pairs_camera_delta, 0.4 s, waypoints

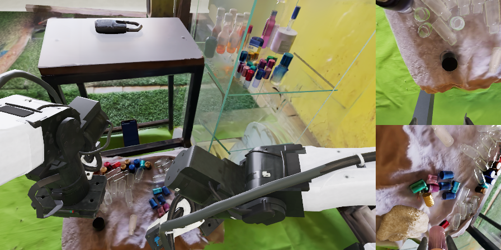R -7 165 476, -43 33 84, -53 -85 6, 15. L -207 170 435, -13 70 71, 99 10 9, 40. Camera 568, 12 -69 -71

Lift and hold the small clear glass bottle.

R: position x=+33 y=-20 z=-23 rotation rx=+11.1 ry=-9.8 rz=-1.0 grip=-15 | L: position x=+52 y=+4 z=+40 rotation rx=-0.2 ry=-0.7 rz=-1.7 grip=-7
